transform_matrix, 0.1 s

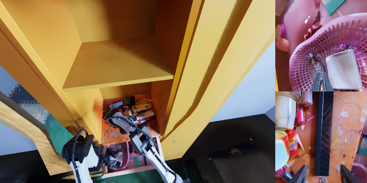R 384 15 54, 14 -40 -91, -95 -30 -1, 53. L 256 116 -68, 42 -63 -65, -61 33 -72, 5. Camera -51 -45 892, 70 -4 -71, -10 -99 -3
right matrix: 0.270 -0.953 0.139 0.384 -0.866 -0.303 -0.398 0.015 0.422 -0.013 -0.907 0.054; gripper: 0.053
left matrix: -0.672 -0.612 0.416 0.256 -0.697 0.335 -0.634 0.116 0.248 -0.716 -0.652 -0.068; gripper: 0.005

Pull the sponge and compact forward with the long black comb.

right matrix: 0.286 -0.952 0.107 0.377 -0.875 -0.305 -0.376 0.032 0.390 0.014 -0.921 0.046; gripper: 0.052
left matrix: -0.669 -0.621 0.408 0.253 -0.697 0.335 -0.633 0.116 0.256 -0.709 -0.657 -0.069
